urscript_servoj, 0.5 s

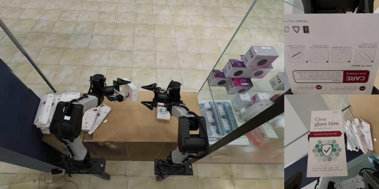R joints 2 92 46 20 -72 95, 349 -67 190, 24 96 -14, -51 1 -86, 93. L joints -10 103 56 25 62 82, 398 19 177, 27 -95 -18, -50 2 -87, 81. Camera -129 -47 943, 54 -1 -84, 1 -100 2
servoj([0.0410, 1.5980, 0.8017, 0.3459, -1.2543, 1.6616]) # right
rq_move(3) # right
servoj([-0.1758, 1.7981, 0.9759, 0.4281, 1.0894, 1.4312]) # left
rq_move(35) # left

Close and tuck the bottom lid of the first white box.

servoj([0.0707, 1.5854, 0.8229, 0.4059, -1.2333, 1.7243]) # right
rq_move(0) # right
servoj([-0.1573, 1.8097, 0.9946, 0.4401, 1.1054, 1.4266]) # left
rq_move(41) # left
